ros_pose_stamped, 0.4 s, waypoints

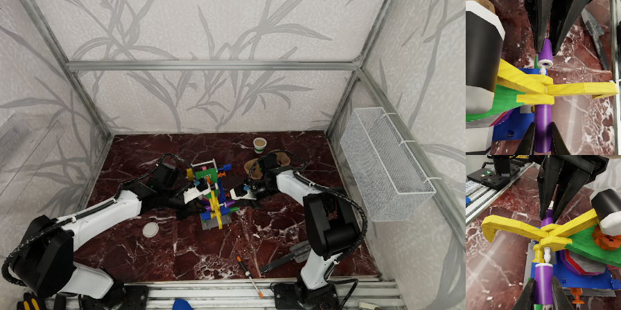R 275 -71 137, -15 87 -47, 93 28 23, 18. L 252 33 139, 9 -72 -69, -95 -26 15, 16. Camera -121 -72 892, 63 0 -78, -1 -100 0
right_pose: {position: {x: 0.2751, y: -0.0711, z: 0.1366}, orientation: {x: -0.464, y: -0.721, z: -0.380, w: 0.347}}
right_gripper: {position: 0.0185}
left_pose: {position: {x: 0.2519, y: 0.0332, z: 0.1389}, orientation: {x: 0.747, y: -0.534, z: 0.267, w: 0.293}}
left_gripper: {position: 0.0161}

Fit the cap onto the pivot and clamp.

right_pose: {position: {x: 0.2784, y: -0.0719, z: 0.1386}, orientation: {x: -0.463, y: -0.725, z: -0.380, w: 0.340}}
right_gripper: {position: 0.0000}
left_pose: {position: {x: 0.2509, y: 0.0359, z: 0.1336}, orientation: {x: 0.747, y: -0.538, z: 0.256, w: 0.295}}
left_gripper: {position: 0.0000}
